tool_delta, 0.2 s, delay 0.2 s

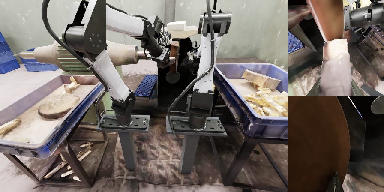R 213 335 861, -57 38 73, 70 69 19, 0. L 96 240 701, 48 72 50, 73 -1 -68, 41. Camera 762, -3 54 84, 100 6 0

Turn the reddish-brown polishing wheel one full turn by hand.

R499504488503498508500 L511501496500504501459
